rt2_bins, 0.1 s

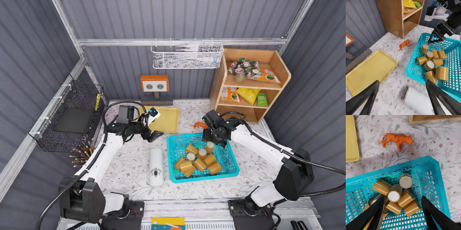R 301 -149 148, 36 -3 -93, -18 -98 -4, 74. L 326 140 235, 42 -71 -56, -86 -50 -1, 90. Camera -123 60 873, 63 0 -77, -2 -100 -1

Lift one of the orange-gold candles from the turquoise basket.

0 129 128 126 128 128 128 44 128 128 128 128 128 128 0
